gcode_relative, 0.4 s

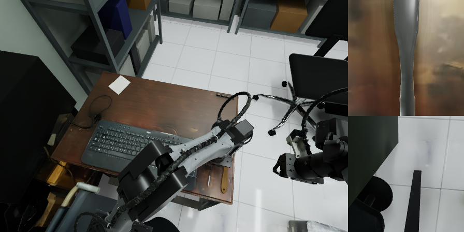R 299 -238 129, 8 10 -99, 6 -99 -10, 49. L 301 -27 35, -1 -1 -100, 3 -100 1, 6. Camera 88 64 705, 48 13 -87, 26 -97 0

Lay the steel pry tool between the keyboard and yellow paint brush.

T1 G91 G1 X0.0 Y0.0 Z0.0 A0.0 B0.0 C0.0 S50.3
T2 G91 G1 X0.5 Y0.8 Z-5.2 A-0.2 B0.0 C-0.1 S18.7
